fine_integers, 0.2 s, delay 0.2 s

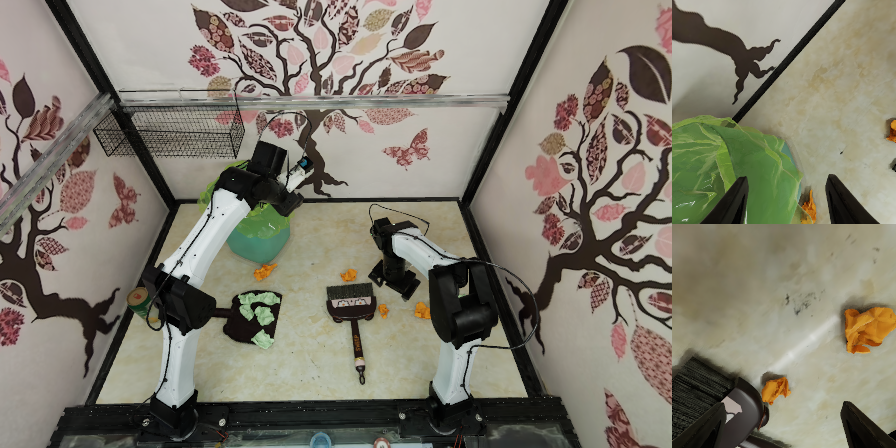R 314 -228 76, -7 -11 -99, -65 -75 13, 84. L 493 61 289, 62 -26 -75, -68 -66 -33, 56. Camera -127 -53 901, 65 -1 -76, -2 -100 0
31383,-22783,7579,28263,-10456,-347,8403,49322,6062,28894,-25934,12828,-11035,5597

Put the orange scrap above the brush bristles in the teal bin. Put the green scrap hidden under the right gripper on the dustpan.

30952,-33568,6893,20796,-17266,2029,8408,45136,-2180,20008,-26499,15915,-8838,5608
